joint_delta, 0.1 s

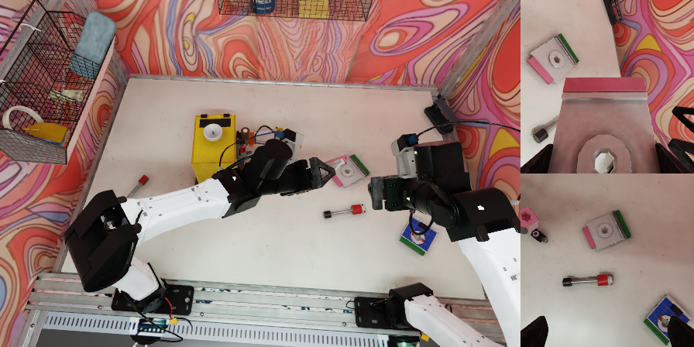R joints 16 56 65 -64 3 6, 238 -244 231, 56 10 -82, 17 -99 0, 91. L joints -51 91 61 4 13 -61, 275 -93 195, 38 -82 -44, -18 -53 83, 78. Camera -87 24 853, 48 3 -88, 6 -100 0

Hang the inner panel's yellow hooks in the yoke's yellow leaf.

R489502499530468476501 L545444510494596431458
